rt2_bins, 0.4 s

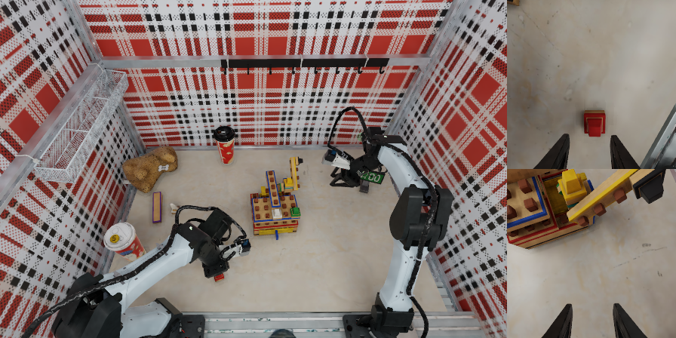R 440 -231 160, 15 55 -82, 96 -26 0, 39. L 169 159 82, 8 -21 -97, -96 -29 -1, 38. Camera -122 57 899, 64 0 -77, -1 -100 -1

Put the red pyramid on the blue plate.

0 128 128 128 128 128 128 151 127 129 118 128 128 128 154
